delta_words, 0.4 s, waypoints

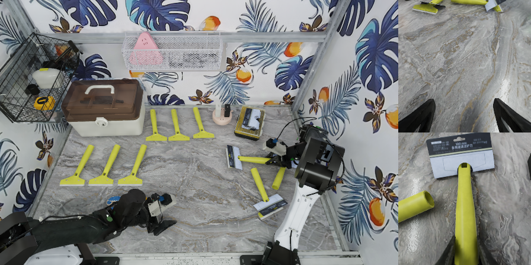R 303 860 533, -70 71 12, 18 0 98, 27. L -103 833 296, 75 59 31, 39 -1 -92, 77. Camera 883, 0 78 63, 100 0 0

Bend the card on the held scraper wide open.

R left 10 up 59 near 4 tipaway 0 close 27 L right 0 tipaway 0 open 1
